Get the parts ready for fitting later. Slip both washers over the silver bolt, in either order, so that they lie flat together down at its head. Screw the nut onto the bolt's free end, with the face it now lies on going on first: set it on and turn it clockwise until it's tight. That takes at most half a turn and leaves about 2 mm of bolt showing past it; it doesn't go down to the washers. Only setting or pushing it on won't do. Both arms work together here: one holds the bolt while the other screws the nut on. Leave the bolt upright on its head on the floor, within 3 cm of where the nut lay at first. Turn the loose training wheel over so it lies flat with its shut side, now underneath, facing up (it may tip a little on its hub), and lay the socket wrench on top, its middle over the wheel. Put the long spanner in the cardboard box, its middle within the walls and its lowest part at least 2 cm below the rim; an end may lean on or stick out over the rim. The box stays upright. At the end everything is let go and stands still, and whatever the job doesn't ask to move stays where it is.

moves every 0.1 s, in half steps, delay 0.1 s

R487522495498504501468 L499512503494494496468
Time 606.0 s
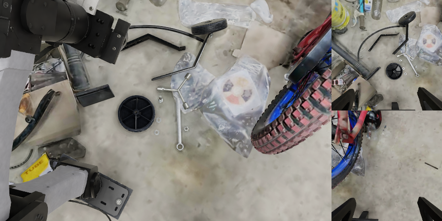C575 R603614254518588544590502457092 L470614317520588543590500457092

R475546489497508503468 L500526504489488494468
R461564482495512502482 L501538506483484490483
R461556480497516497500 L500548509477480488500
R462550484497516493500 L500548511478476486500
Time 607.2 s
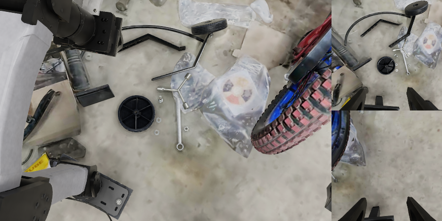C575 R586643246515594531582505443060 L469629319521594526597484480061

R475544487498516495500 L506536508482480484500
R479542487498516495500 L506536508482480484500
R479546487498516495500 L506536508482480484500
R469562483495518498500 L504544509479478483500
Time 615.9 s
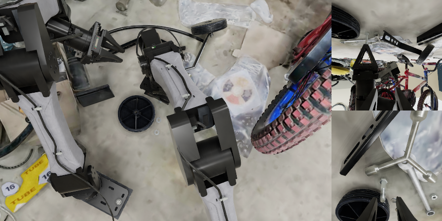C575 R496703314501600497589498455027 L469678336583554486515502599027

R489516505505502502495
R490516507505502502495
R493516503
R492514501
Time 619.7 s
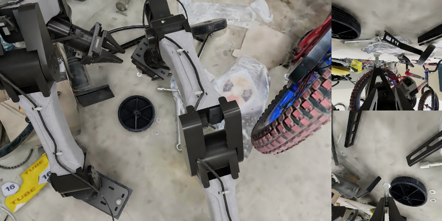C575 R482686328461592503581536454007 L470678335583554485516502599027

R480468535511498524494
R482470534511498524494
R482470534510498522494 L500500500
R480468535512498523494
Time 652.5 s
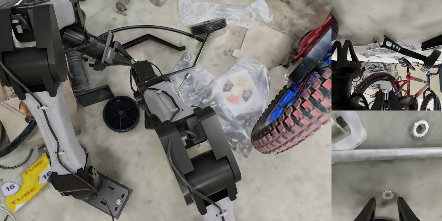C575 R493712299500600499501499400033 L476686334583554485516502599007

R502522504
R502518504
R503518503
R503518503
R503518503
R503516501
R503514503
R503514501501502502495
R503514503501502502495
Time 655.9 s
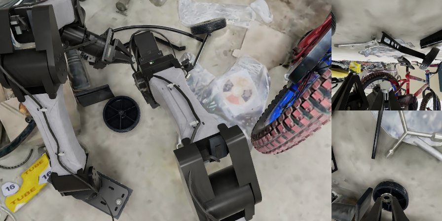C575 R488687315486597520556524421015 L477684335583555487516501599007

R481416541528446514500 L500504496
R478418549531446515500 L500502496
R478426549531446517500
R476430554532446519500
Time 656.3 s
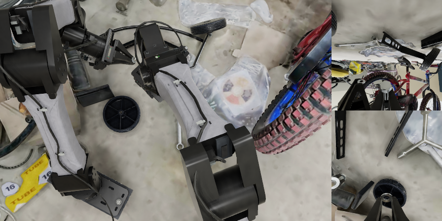C575 R487684318478595521572530437016 L477684334583554486516501599007

R473438558534444518500
R472444560534444518500
R472456556531446517500
R475464548527452516500
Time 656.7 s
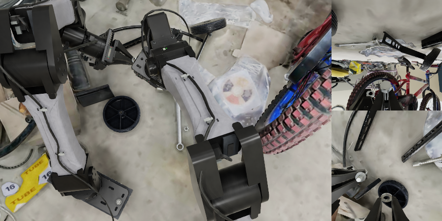C575 R485679325468591525582540460016 L477684334583554486516502599007

R478464540524458515500
R480460535521470513500
R482458534521472513500
R482458534521472513500
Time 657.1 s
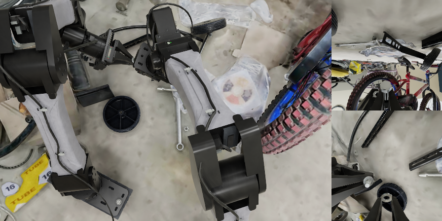C575 R484680328461589525586545476016 L477684334583554486516502599007

R482462534519472513500
R485464535519472513500
R486464528516476512500
R489464520514482511500
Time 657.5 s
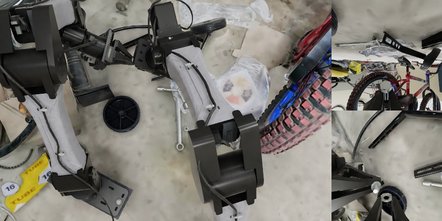C575 R482679332456586525587548487016 L477684334583554486516502599007

R490464513511488510500
R492464512509492509500
R492466512509492509500
R493466514509494509500
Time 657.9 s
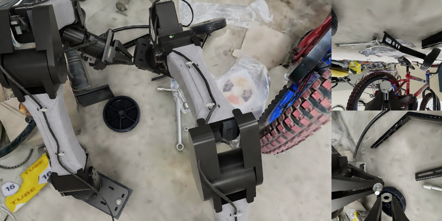C575 R482679332454585525587549492016 L477684334583554486516502599007

R496470511508494508500
R497476508505496507500
R497482503
R497486503
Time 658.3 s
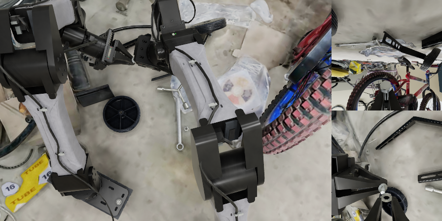C575 R481676333451583525585552495016 L477684334583554486516502599007

R498490501
R500492500
R500494500
R500494500
R500494500
R500494500
R500494500
R500494500
R500494500
R500494500
R500496500
R500496500
R500494500
R500496500
R500496500
R500496500
R500496500
hold
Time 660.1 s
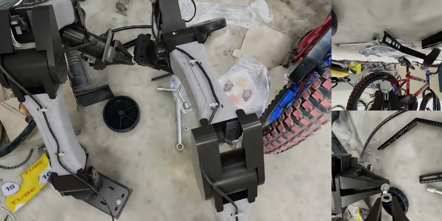C575 R481675334450583526585553496016 L477684334583554486516502599007

hold
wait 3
L509496505
L515492509
L519490513
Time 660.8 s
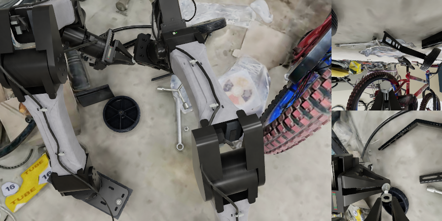C575 R481675334450583526585553496016 L477684334583554486516502599007

L517490514
L509486516
L504484518
L502482519506498499500
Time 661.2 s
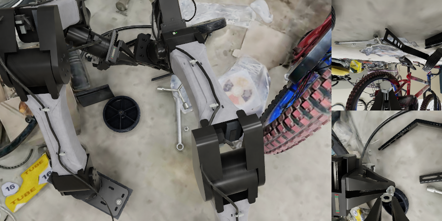C575 R481675334450583526585553496016 L480684333583554484517504599007

L501480517506498499500
L501476517506498499500
L501474517506498499500
L499472518507498501500
L500468520507498501500
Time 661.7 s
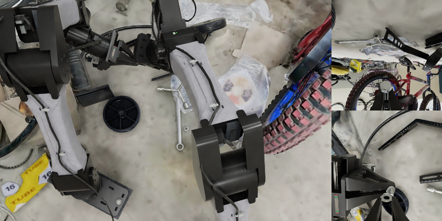C575 R481675334450583526585553496016 L480683333583554484516505599007

L500470520507498501500
L500472520509498500500
L500474520509498500500
L500476520509498500500
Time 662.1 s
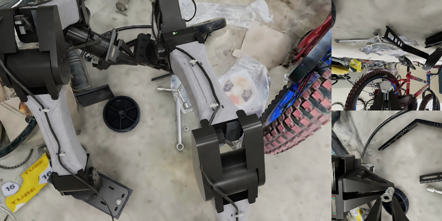C575 R481675334450583526585553496016 L480683333583554484516505599007

L500476520509498500500
L500476520509498500500
L499478518509500500500
L499486513
L500496504
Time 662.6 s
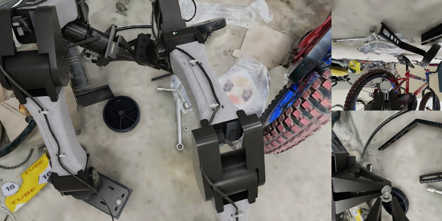C575 R481675334450582526585553496016 L480680335583554486515502599007

R502504499
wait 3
R501504497513480490500 L501500497
R501502497526458484500 L502500495
R502502499536440478500 L503502492
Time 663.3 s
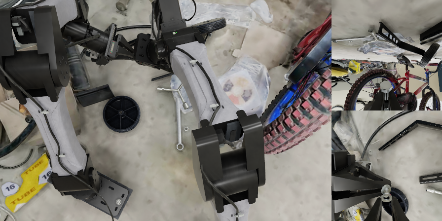C575 R481675334450582526585552500016 L480680336583555486515501599007

R502502499543430474500 L502502490
R501502497545424473500 L501502488
R501502497547420473500 L501502488
R501502497549418472500 L501500488
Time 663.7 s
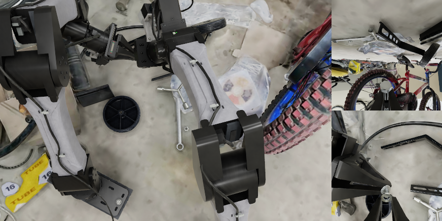C575 R481675334451583527585539535016 L479680336583555486516501599007

R498502496549418472500 L502500486
R498502496549418472500 L502498486
R498502496547420473500 L502498486
R498504496549420472500 L501496488
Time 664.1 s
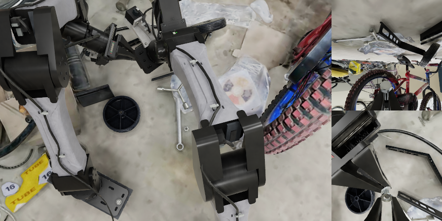C575 R482675334451583527569517571016 L479679335582555486516501599007

R498504496549418472500 L501496487
R498504496535438480500 L501496488
R498504495521460488500 L501498488
R498504495511478495500 L501498488
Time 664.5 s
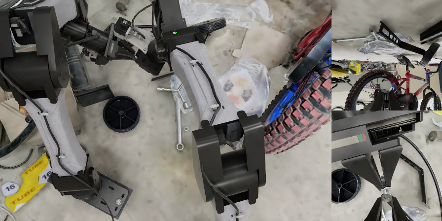C575 R482674335452583528545496589016 L479679335582556486516501599007

R497506493505486498500 L501498488
R497506493502490499500 L501498488
R497506493500492500500 L501500488
R498506495 L500504491
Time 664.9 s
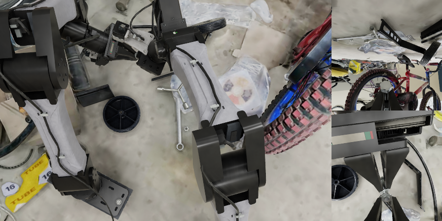C575 R482674335452583528537490592016 L480678335583555487515501599007

R498506495 L499506494
R497504497 L498506496
R497504499 L497506499
R497504499 L497506499
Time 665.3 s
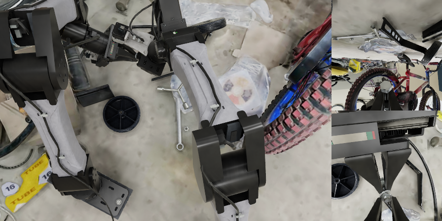C575 R482674334451583527535490593016 L480678334583554486515502599007

R497504499 L499504498
L499504498
L498504501
L498504501
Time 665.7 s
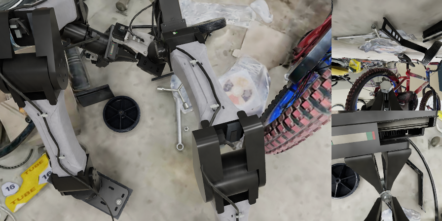C575 R482675334451583527535491593016 L480678334583554486515502599007

L498504501
L498504501
L498504501
L498504501
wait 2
R499502503482532513514
R499502503462564523513
R499500503447590532509
R500500500437602536500
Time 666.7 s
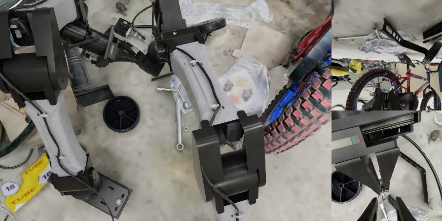C575 R482675334451583527549501587028 L480678333583554486516502599007

R499500498434608538500
R499502498430612540500
R499500498430614540500
R500500500430614540500
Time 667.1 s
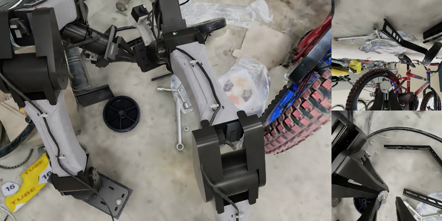C575 R481675334451583527579530554028 L480678333583554486516502599007

R500500500430614540500
R500500500428616541500
R501500502428616541500
R501500502428616541500
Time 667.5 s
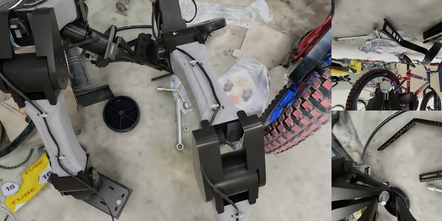C575 R481675334450583526584553493028 L480678333583554486516502599007

R513480494449584527500
R525462487468552516500
R536466473477538503500 L486526504
R547472457477538493500 L472554506
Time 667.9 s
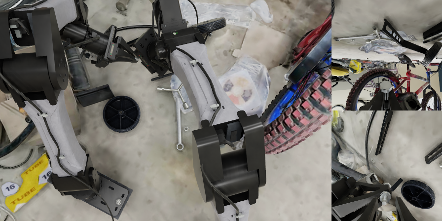C575 R482674333450582526561555443028 L480678333583554486516501599007

R545476458480534489500 L472558506
R550486454479538483500 L476550504
R556496449477542477500 L486528504
R564508437471546474500 L493516505
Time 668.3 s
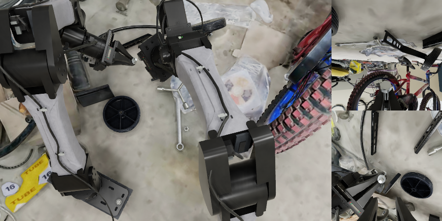C575 R485672328454585525552549430028 L477684333583554486516502599007

R567510433470548472500 L495514504
R571520429472550471500 L495514504
R574528426471550469500 L495514504
R572538425471548469500 L495512504
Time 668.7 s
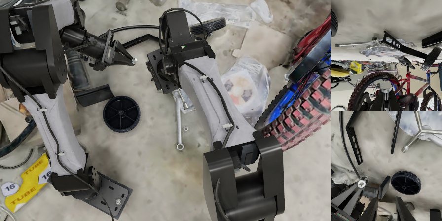C575 R493676320466591522539535415028 L477684334583554486516501599007

R569542428474544470500 L495510504
R560534438478536475500 L496504506
R559534441480534474500 L496500506
R561534445482534475500
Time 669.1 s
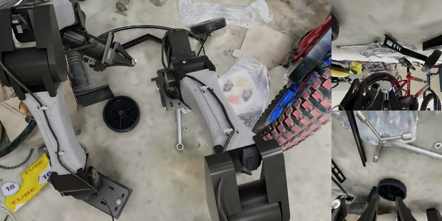C575 R499684309477596514525519405028 L476686334583554485516502599007

R560532447484534474500
R560536447486534473500
R560536452487534475500
R558534457489532476500
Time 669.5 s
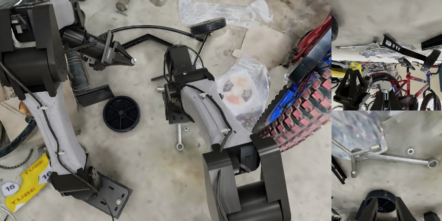C575 R505692300486599505512507401028 L476686334583554486516501599007

R554540465490528478500
R552546475493526479500
R549550478493522479500
R545552478491518480500
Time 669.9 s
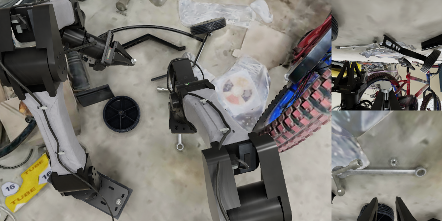C575 R509699295490600502501502400028 L476686334583554486516501599007

R539544480491512480500
R536542482492510482500
R533538485493506484500
R533540485493506484500
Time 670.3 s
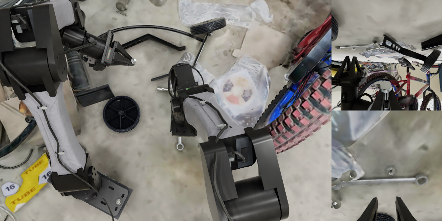C575 R510703294492600502496502400028 L476686334583554486516501599007

R532540484493504484500
R532536484491504484500
R532534484491504484500
R530532484491504484500
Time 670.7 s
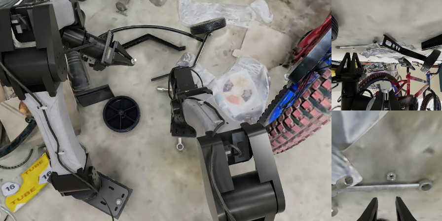C575 R510707294493600502496502400028 L476686334583554486516501599007

R530532484494504485500
R532528484494504485500
R531522482491504484500
R531518482491504484500
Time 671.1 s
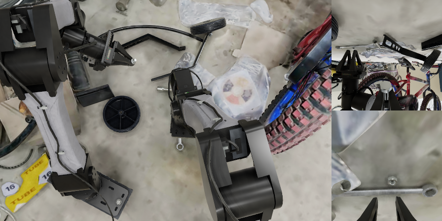C575 R510709294492600503495502400028 L476686334583554486516501599007

R531516482491504484500
R531516482491504484500
R531516482491502484500
R529514483492502486500
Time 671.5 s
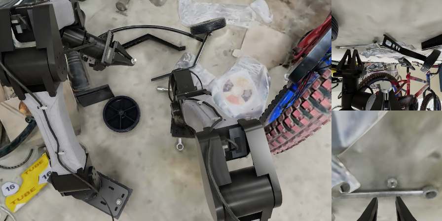C575 R511710294494600502495502400028 L476686334583554486516501599007

R521508484493502490500
R513502485493500494500
R507502486494500496500
R502500486495500498500
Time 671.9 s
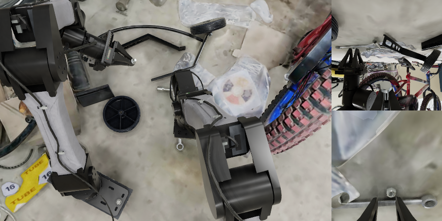C575 R514712293498600501494501400028 L476686334583554486516501599007

R500500491
R499500494
R498500496
hold
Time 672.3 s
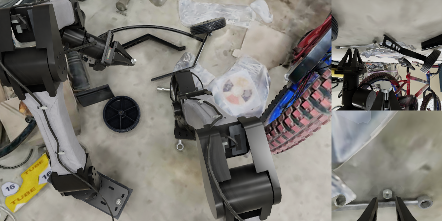C575 R514712292499600500494500400028 L476686334583554486516501599007

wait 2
R506500499 L502498499498500501490
R513498499 L502498499
R511506500
R506510504
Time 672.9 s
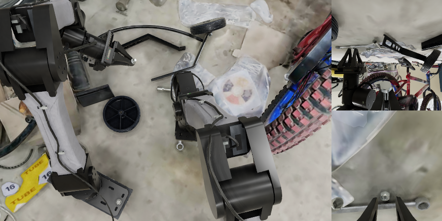C575 R515712291500600498493498400028 L476686334583554486516501599007

R499514507
R498520510
R497518512
R494516516505496502500
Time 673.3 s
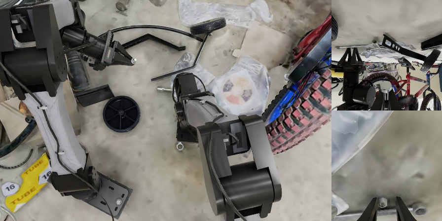C575 R516714290500600496492496400028 L476686334583554486516501599007

R494514516505496502500
R494514516505496502500
R494512516505496502500
R494510516505496502500
R494510516505496502472
R494510516505496502472
R494510511503496503488
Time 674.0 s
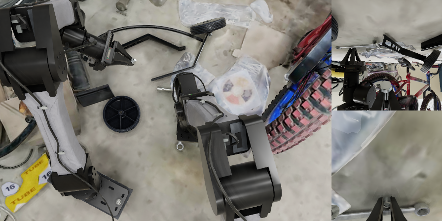C575 R516714291500600497492497400012 L476686334583555486516501599007

R496510511503496503489
R496510511503496503489
R496484511 L504492498
R496458511 L510484498
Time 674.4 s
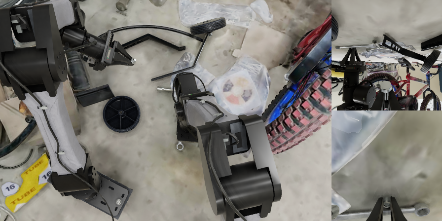C575 R516714291500600497493497400012 L476686334583555486516501599007

R487434521508490503490 L507484497
R477408532511480506490 L505486498
R473398543516478506490 L505486498
R463392560524468509490 L505484498
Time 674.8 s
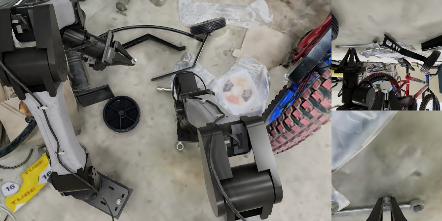C575 R516710291500600496496496400012 L476686334583555486515503599007

R455400561525458511490 L505486498
R446406561525450511490 L505486498
R441404563525448513490 L504486498
R440400566528446514490 L502486499
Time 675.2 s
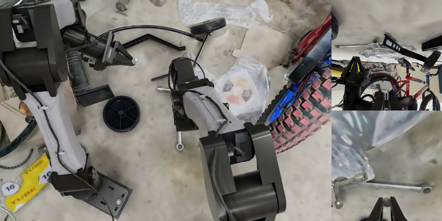C575 R512702299498600504513504401012 L477686334582555485516503599007

R438396567529444516490 L502488499
R435394566530444518490 L502492499
R433392567530444518490
R432394565531442517490
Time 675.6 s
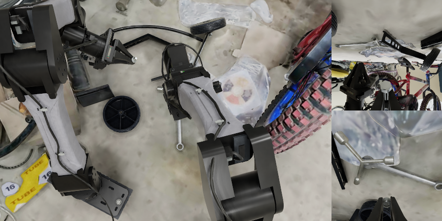C575 R506694307493599512536514408012 L477684334582555486516501599007

R434396562531442517490
R436406557530442518490
R436412557530442518490
R437424554528442518490
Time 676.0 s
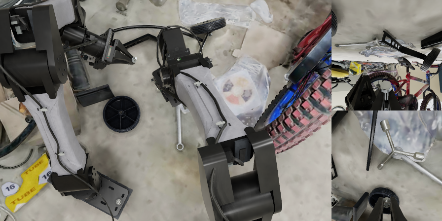C575 R500686315485597519554524419012 L477684334582555486516501599007

R439438549527442516490
R441456546526440515490
R442464543526440515490
R441462546527440516490
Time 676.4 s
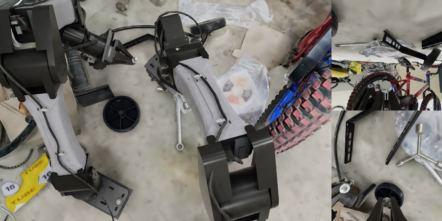C575 R495680322476594524570534438012 L477684334582555486516502599007

R443456549530442519490
R447454548530444519490
R450454544528448518490
R453454543527456516490
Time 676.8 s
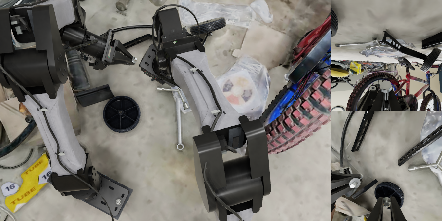C575 R489681326465591522583541462012 L477684334582555486516502599007

R464456533523468516490
R470456526520472515490
R471456528520474515490
R471456533520474515490
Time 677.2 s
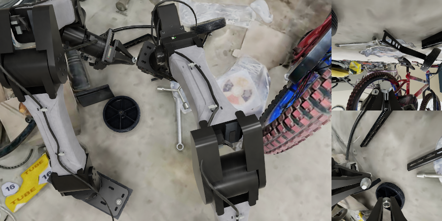C575 R485680329459589521586545477012 L477684334583555486516502599007

R472458534520474515490
R473458532519474513490
R477458528517480514490
R481458521515486513490
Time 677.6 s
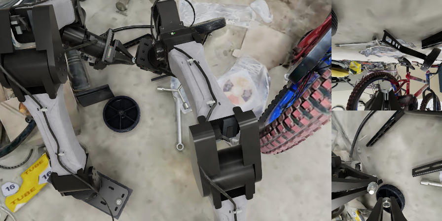C575 R483680331456587521587547487012 L477684334583555486516502599007

R484458518512490512490
R484458518512492512490
R485458520512494512490
R485458520512494512490
